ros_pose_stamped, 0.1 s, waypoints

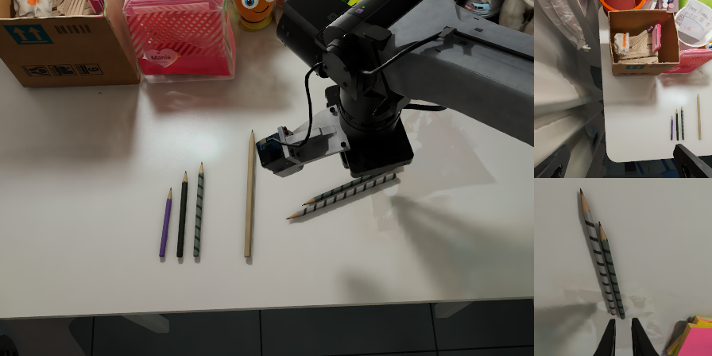R 270 -71 59, -1 -4 -100, 97 25 -2, 17. L 273 352 308, 47 -2 -88, -2 -100 1, 94. Camera 0 -5 709, 35 6 -93, 2 -100 -6
right_pose: {position: {x: 0.2695, y: -0.0711, z: 0.0592}, orientation: {x: 0.611, y: 0.791, z: -0.021, w: 0.008}}
right_gripper: {position: 0.0165}
left_pose: {position: {x: 0.2726, y: 0.3521, z: 0.3084}, orientation: {x: 0.970, y: -0.006, z: 0.242, w: 0.007}}
left_gripper: {position: 0.0945}

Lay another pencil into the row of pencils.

right_pose: {position: {x: 0.2717, y: -0.0818, z: 0.0671}, orientation: {x: 0.541, y: 0.841, z: -0.003, w: 0.003}}
right_gripper: {position: 0.0158}
left_gripper: {position: 0.0946}
